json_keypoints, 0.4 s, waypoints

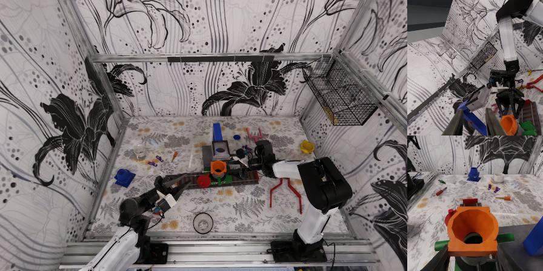R 320 -48 125, 3 97 -26, 100 -3 -1, 53. L 175 121 298, 38 -87 30, -53 -47 -70, 27. Camera -129 58 897, 64 0 -77, -1 -100 -1
{"right": {"points": [316.2, -163.6, 155.3, 283.1, -46.3, 125.1, 356.3, -48.8, 124.1]}, "left": {"points": [129.3, 225.8, 261.6, 162.3, 109.8, 281.5, 187.1, 131.8, 314.3]}}

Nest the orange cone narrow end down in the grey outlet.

{"right": {"points": [318.0, -164.6, 145.9, 307.1, -47.7, 116.0, 340.0, -49.3, 115.9]}, "left": {"points": [129.3, 225.7, 261.7, 161.9, 109.4, 281.3, 187.2, 132.0, 314.8]}}
